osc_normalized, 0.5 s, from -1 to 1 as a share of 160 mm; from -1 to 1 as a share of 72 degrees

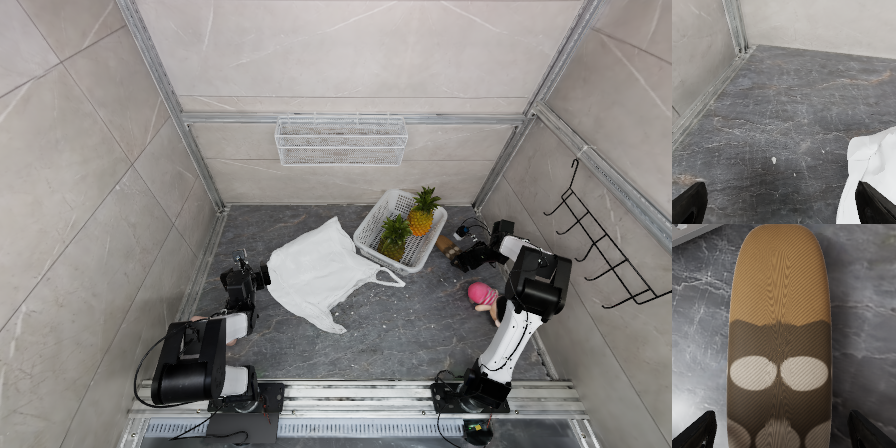R 452 -416 24, 41 28 -87, 54 -84 -2, 84. L 359 360 104, 89 24 -38, 25 -97 -2, 93. Camera -120 68 897, 65 0 -76, 0 -100 1

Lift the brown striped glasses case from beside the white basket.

[0.009, 0.004, -0.026, 0.000, 0.000, 0.000, -0.81, 0.000, 0.000, 0.000, 0.000, 0.000, 0.000, -1.00]
